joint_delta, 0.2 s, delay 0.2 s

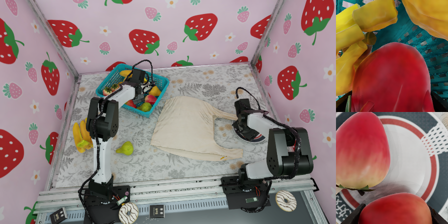R joints -3 79 37 -35 21 52, 243 -377 28, 19 -37 -91, -85 -53 4, 70. L joints -19 128 97 -24 -23 57, 542 186 53, 61 19 -77, -71 -28 -64, 92. Camera -164 27 900, 54 -2 -84, -8 -100 -2

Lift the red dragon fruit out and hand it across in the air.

R496497495514494497522 L501506502515511514494
